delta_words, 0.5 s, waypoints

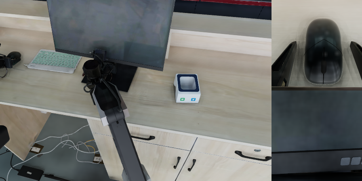R -125 611 714, 30 0 95, 95 1 -30, 46. L -652 675 782, 17 43 88, 98 0 -19, 80. Camera 690, -1 77 64, 100 1 0

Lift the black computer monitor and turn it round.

R right 1 up 30 near 2 tipaway 4 tipleft 2 close 46 L left 9 up 29 near 38 tipaway 1 open 1
